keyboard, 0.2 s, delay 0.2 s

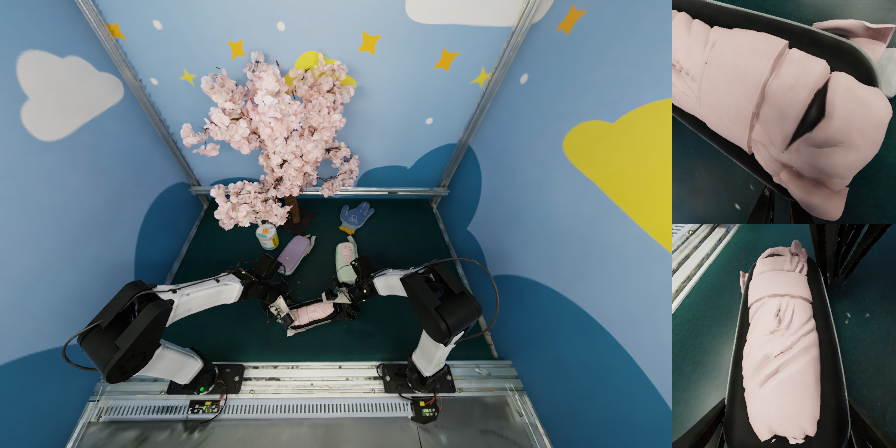R -3 775 253, -77 60 -21, -26 1 97, 80. L -145 774 269, 48 87 3, -72 42 -55, 10. Camera 803, 1 78 63, 100 -2 0

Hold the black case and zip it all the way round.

R> x40 L> a2 s5 k3 q7 j1 x3
